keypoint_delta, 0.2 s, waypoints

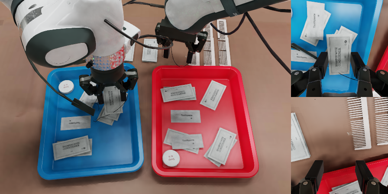R 91 649 528, 1 100 -1, 96 -1 -29, 56. L -97 638 379, -4 100 3, 99 3 16, 46. Camera 702, -1 86 51, 100 1 0

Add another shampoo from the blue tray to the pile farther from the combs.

R576497433499499515499500489 L515504599497499485517502500
